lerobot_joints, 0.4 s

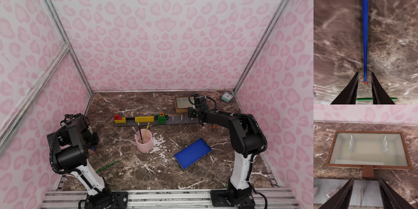R joints 16 115 71 -4 9 10, 497 -192 59, 68 3 -74, 4 -100 -1, 58. L joints 26 106 63 -49 0 2, 276 436 20, -2 -1 -100, 39 -92 0, 29. Camera -117 58 883, 63 0 -77, -1 -100 -1
{"right_j1.pos": 16.0, "right_j2.pos": 114.7, "right_j3.pos": 70.8, "right_j4.pos": -3.7, "right_j5.pos": 9.2, "right_j6.pos": 9.6, "right_grip.pos": 61, "left_j1.pos": 26.0, "left_j2.pos": 105.7, "left_j3.pos": 63.3, "left_j4.pos": -49.3, "left_j5.pos": 0.1, "left_j6.pos": 2.3, "left_grip.pos": 31}

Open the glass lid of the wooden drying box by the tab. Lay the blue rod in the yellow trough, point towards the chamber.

{"right_j1.pos": 15.6, "right_j2.pos": 116.9, "right_j3.pos": 73.3, "right_j4.pos": -1.9, "right_j5.pos": 10.1, "right_j6.pos": 9.4, "right_grip.pos": 62, "left_j1.pos": 25.6, "left_j2.pos": 106.5, "left_j3.pos": 62.3, "left_j4.pos": -45.8, "left_j5.pos": 0.1, "left_j6.pos": 2.5, "left_grip.pos": 30}
